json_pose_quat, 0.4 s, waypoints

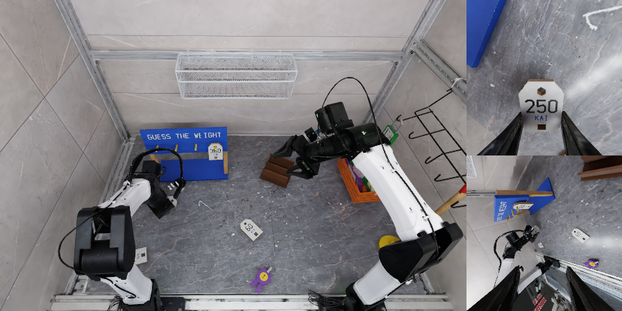R 330 -89 318, 23 67 -70, -32 -63 -71, 64. L 327 320 53, 21 0 -98, -71 -69 -15, 51. Camera -121 65 891, 64 -1 -77, -1 -100 1
{"right": {"position": [0.330, -0.089, 0.318], "rotation": [0.382, -0.902, 0.197, -0.043], "gripper": 0.064}, "left": {"position": [0.327, 0.320, 0.053], "rotation": [0.042, -0.913, 0.393, -0.096], "gripper": 0.051}}

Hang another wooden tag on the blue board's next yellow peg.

{"right": {"gripper": 0.065}, "left": {"position": [0.388, 0.296, 0.061], "rotation": [0.139, -0.904, 0.314, -0.256], "gripper": 0.010}}
